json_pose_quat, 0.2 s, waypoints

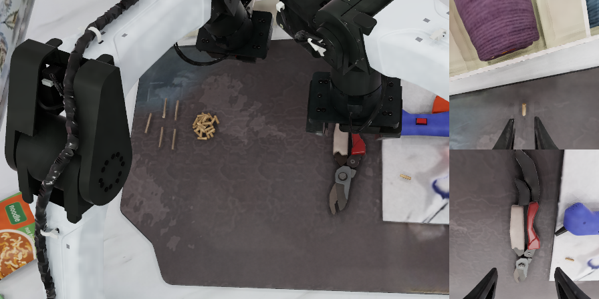R 314 -18 75, 1 1 -100, -8 -100 -1, 64. L 471 139 36, 26 -6 -96, -20 -98 0, 21. Camera 10 11 719, 39 20 -90, 7 -98 -18
{"right": {"position": [0.314, -0.018, 0.075], "rotation": [0.007, -0.999, 0.038, -0.002], "gripper": 0.064}, "left": {"position": [0.471, 0.139, 0.036], "rotation": [0.015, 0.986, -0.099, 0.132], "gripper": 0.021}}

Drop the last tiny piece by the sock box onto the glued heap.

{"right": {"rotation": [0.011, -0.999, 0.037, -0.004], "gripper": 0.065}, "left": {"position": [0.472, 0.140, 0.015], "rotation": [0.013, 0.987, -0.099, 0.129], "gripper": 0.022}}
